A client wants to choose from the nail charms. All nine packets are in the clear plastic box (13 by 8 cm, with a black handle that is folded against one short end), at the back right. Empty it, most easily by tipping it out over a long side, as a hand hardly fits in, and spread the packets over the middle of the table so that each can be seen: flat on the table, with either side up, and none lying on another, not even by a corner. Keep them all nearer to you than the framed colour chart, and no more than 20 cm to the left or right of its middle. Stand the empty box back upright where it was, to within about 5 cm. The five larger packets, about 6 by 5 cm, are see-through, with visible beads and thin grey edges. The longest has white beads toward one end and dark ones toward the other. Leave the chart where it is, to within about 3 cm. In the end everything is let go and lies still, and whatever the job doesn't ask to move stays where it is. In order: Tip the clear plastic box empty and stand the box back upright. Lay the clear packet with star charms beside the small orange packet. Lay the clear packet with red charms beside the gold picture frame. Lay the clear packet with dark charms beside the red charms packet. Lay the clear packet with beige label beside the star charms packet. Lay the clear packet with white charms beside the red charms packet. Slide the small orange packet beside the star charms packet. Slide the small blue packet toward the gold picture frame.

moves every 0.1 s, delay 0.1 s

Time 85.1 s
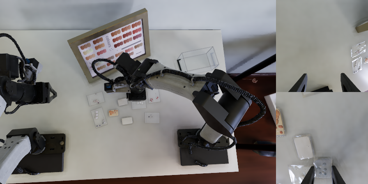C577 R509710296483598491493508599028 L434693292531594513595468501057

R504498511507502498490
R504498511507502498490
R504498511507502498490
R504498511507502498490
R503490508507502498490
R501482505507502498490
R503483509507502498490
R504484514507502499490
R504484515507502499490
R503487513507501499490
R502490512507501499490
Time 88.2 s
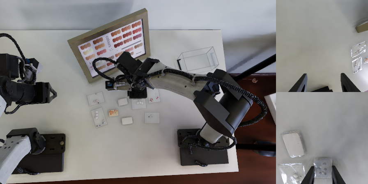C577 R510710300485599497495502600028 L434693292531594513595468501057

hold
hold
hold
hold
R499499500500501500514
R499500500500500500513
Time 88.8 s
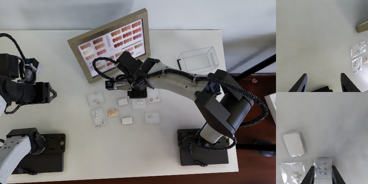C577 R510710300484599497494502600030 L434693292531594513595468501057

R499500500500500500510
hold
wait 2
R501487499
R502474499
R513470498
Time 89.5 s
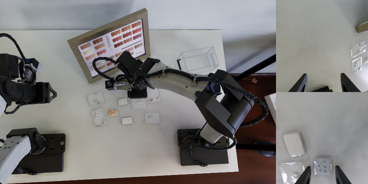C577 R510709300484599498494501600041 L434693292531594513595468501057

R526473493
R541483488497500497500
R548493482495500495500
R551500478493499493500
R549501477493498494500
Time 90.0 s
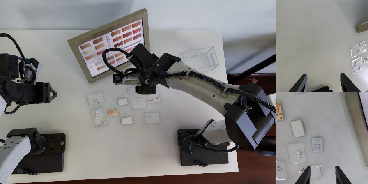C577 R518696302479598504497495600041 L434693292531594513595468501057

R548499477493497495500
R547498476493497495500
R546498476493496496500
R545499474492496496500
R545500473491496496500
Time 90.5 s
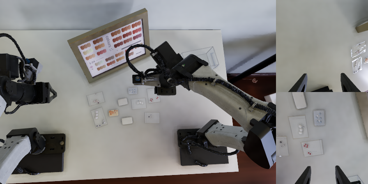C577 R534692301480598506498494600041 L434693292531594513595468501057

R543499473491496497500
R530503474491496497500
R527504474490495498500
R525504474490495498500
R526504475490497498500
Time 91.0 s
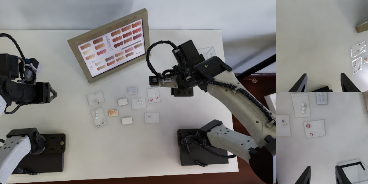C577 R547688299482598506498493600041 L434693292531594513595468501057

R518505476491496499500
R514506476491496499500
R513507477490497499500
R514506478490498499500
R512506479491498500500
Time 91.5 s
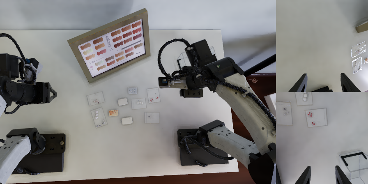C577 R554686298483598506497493600041 L434693292531594513595468501057

R511506479491497500500
R509505479491497500500
R509506479491497500500
R507506479491498501500
R505506481491498501500
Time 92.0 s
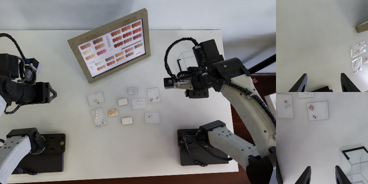C577 R558686297484598506496493600041 L434693292531594513595468501057

R502507481491498501500
R500508481491498501500
R499508482491499501500
R499508482491499501500
R500508482491499501500
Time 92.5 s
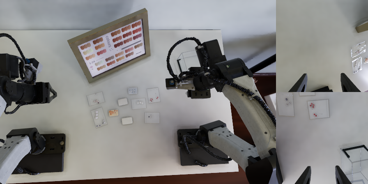C577 R559685297484598505495494600041 L434693292531594513595468501057

R500507484492499500500
R500505489494500500500
R500503494496500500500
R500502497
R500502499
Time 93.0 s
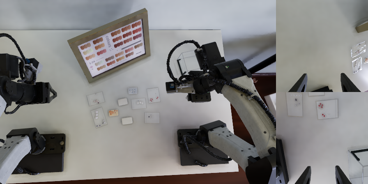C577 R559687293483599499495500600041 L434693292531594513595468501057

R500502500
R500502501
hold
hold
hold
